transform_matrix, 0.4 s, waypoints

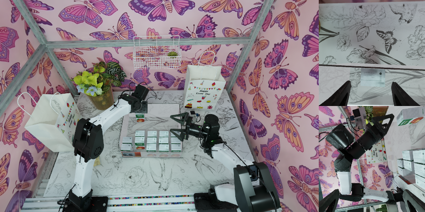R 300 -113 235, 39 92 -8, -17 -2 -99, 92. L 481 69 136, 55 2 -84, -3 -100 -4, 63. Camera -133 -40 919, 62 -1 -78, -3 -100 -1
right matrix: 0.904 -0.171 0.392 0.300 -0.401 -0.015 0.916 -0.113 -0.150 -0.985 -0.082 0.235; gripper: 0.092
left matrix: 0.837 -0.027 0.547 0.481 -0.046 -0.999 0.021 0.069 0.546 -0.043 -0.837 0.136; gripper: 0.063

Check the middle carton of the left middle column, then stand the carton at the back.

left matrix: 0.959 -0.027 0.282 0.306 -0.011 -0.998 -0.058 0.058 0.283 0.052 -0.958 0.133
